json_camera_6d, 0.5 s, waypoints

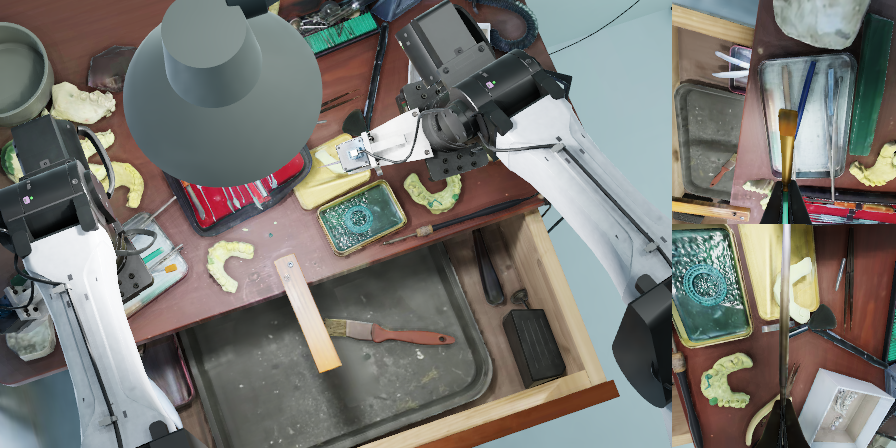R 92 -94 1044, -22 8 97, -31 -95 1, 3. L -232 55 993, -2 28 96, -55 -80 23, 6. Camera 1065, 0 -25 -97
{"right": {"position": [0.092, -0.094, 1.044], "rotation": [-0.927, 0.296, -0.233, -0.306, -0.952, 0.007], "gripper": 0.003}, "left": {"position": [-0.232, 0.055, 0.993], "rotation": [-0.836, 0.522, -0.172, -0.549, -0.805, 0.226], "gripper": 0.006}}

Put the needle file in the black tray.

{"right": {"position": [0.092, -0.097, 1.031], "rotation": [-0.924, 0.297, -0.240, -0.302, -0.953, -0.018], "gripper": 0.000}, "left": {"position": [-0.233, 0.054, 0.986], "rotation": [-0.839, 0.516, -0.175, -0.543, -0.812, 0.212], "gripper": 0.002}}
